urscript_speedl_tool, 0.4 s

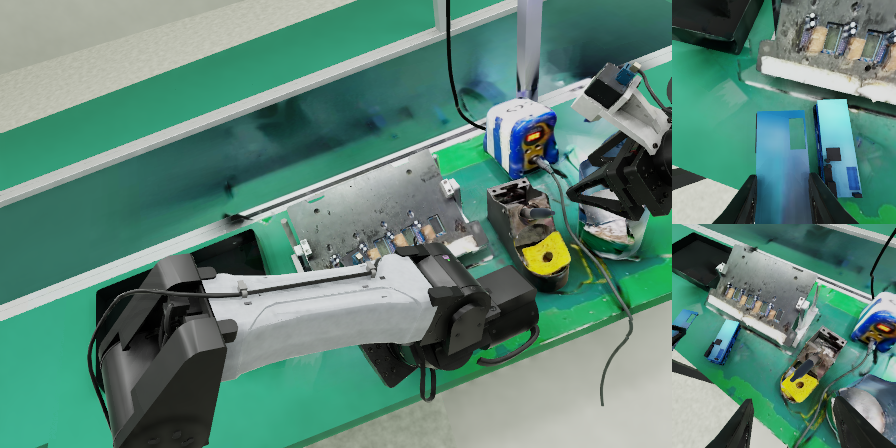R 187 473 460, -64 58 50, 61 0 79, 60. L -76 606 365, -40 76 52, 81 3 58, 38. Camera 710, -17 72 68, 97 23 0

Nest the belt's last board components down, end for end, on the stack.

speedl(in_tool([0.000, 0.000, 0.000, 0.00, 0.00, 0.00]), a=5) # right
rq_move(92) # right
speedl(in_tool([-0.012, 0.011, 0.006, 0.01, 0.01, -0.01]), a=5) # left
rq_move(182) # left
